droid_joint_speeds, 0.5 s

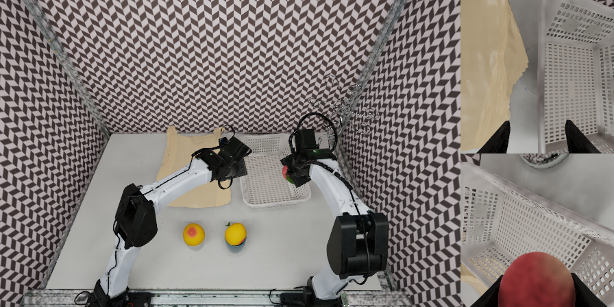R joints 4 94 79 -47 0 65, 401 -272 161, 45 4 -89, -77 -48 -42, 64. L joints -46 127 116 -45 -15 -53, 424 -64 140, 54 -21 -82, 11 -94 31, 57. Camera -109 -55 892, 63 1 -78, 0 -100 -1

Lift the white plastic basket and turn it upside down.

[-0.38, -0.16, -0.20, 0.04, -0.07, -0.22, 0.40, 0.00, 0.00, 0.00, 0.00, -0.01, 0.00, 0.40]
